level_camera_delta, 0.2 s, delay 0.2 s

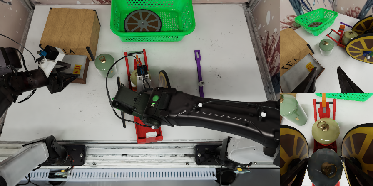R 14 590 201, -6 85 53, 99 -1 14, 86. L -247 547 281, 67 55 51, 62 -3 -78, 47. Camera 700, 0 94 34, 100 0 0

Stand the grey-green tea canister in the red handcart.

R499414503499500500501 L500500500500500500499
